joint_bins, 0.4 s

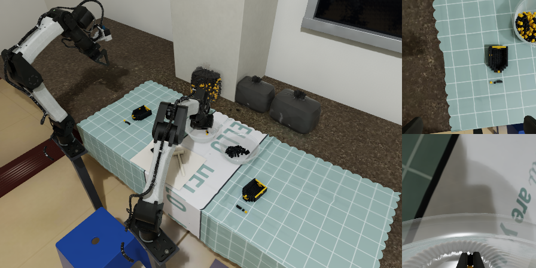R joints 28 139 110 -34 8 -7, 519 -65 19, 47 8 -88, 50 -85 18, 6. L joints 14 77 98 -84 7 11, 274 356 310, 46 -1 -89, 2 -100 2, 94. Camera -197 -759 921, 51 52 -69, 71 -70 0

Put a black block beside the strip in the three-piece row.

126 92 114 135 121 110 3 128 128 128 128 128 128 255
